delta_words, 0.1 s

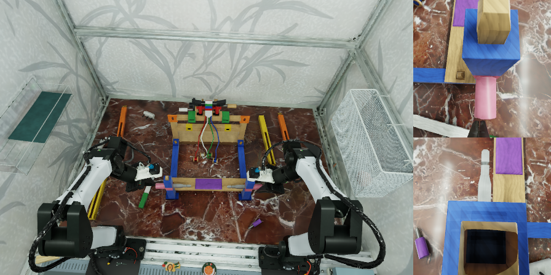R 199 855 370, -58 81 0, -1 -1 100, 33. L -201 847 378, 62 78 2, 4 0 -100, 0. Camera 967, 0 82 57, 100 0 0

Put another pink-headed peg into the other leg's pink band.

R right 1 near 1 cw 1 tipright 1 open 1 L left 1 down 1 near 1 tipleft 1
